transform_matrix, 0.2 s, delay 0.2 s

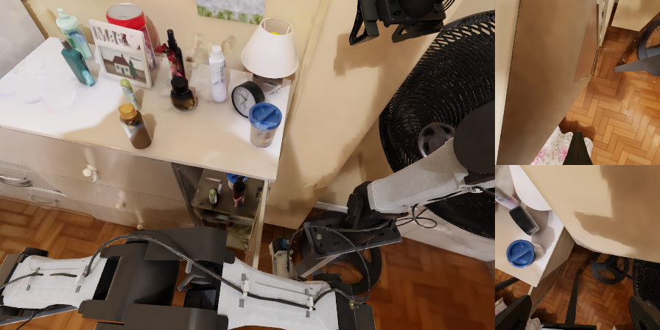R 275 -350 659, 44 1 -90, 2 -100 0, 92. L -68 -106 286, 36 13 -92, -10 -98 -18, 0. Camera -122 -2 899, 53 -17 -83, -20 -98 7
right matrix: 0.897 0.023 0.442 0.275 0.021 -1.000 0.010 -0.350 0.442 0.000 -0.897 0.659; gripper: 0.092
left matrix: 0.929 -0.103 0.356 -0.068 -0.160 -0.978 0.134 -0.106 0.334 -0.182 -0.925 0.286; gripper: 0.000

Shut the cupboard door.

right matrix: 0.896 0.024 0.443 0.275 0.022 -1.000 0.010 -0.350 0.443 0.001 -0.896 0.659
left matrix: 0.927 -0.106 0.360 -0.060 -0.166 -0.976 0.140 -0.087 0.336 -0.189 -0.923 0.285
